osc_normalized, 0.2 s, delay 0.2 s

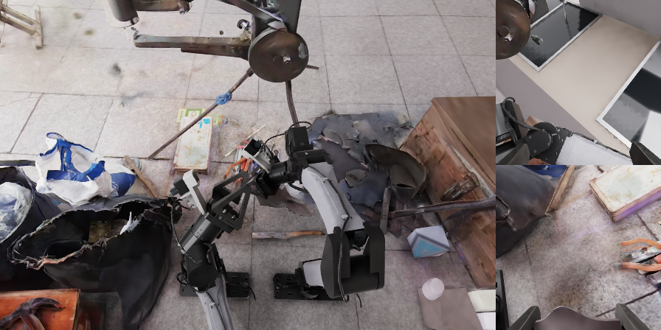R 255 40 171, 12 75 -65, 88 -38 -27, 64. L 134 54 385, 57 -60 56, -74 -9 66, 84. Camera -154 39 933, 52 1 -86, 3 -100 0

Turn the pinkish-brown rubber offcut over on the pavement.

[-0.034, 0.005, -0.161, -0.068, -0.065, 0.130, -0.26, -0.002, 0.002, 0.000, -0.001, 0.001, -0.007, -0.82]
